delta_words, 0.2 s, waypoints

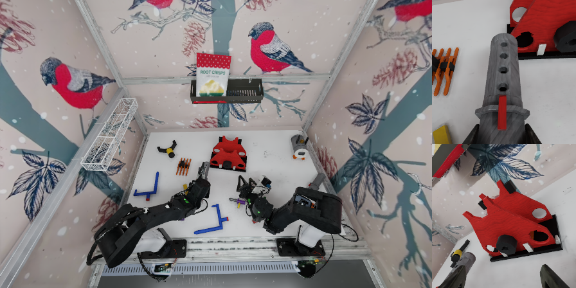R 130 750 399, -19 3 98, 77 62 13, 67. L -91 799 412, 8 57 82, 98 8 -15, 38. Camera 897, -2 77 64, 100 2 0

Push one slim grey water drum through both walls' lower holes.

R right 0 tipaway 0 open 1 L right 20 down 21 near 38 tipaway 4 ccw 1 tipright 4 close 13
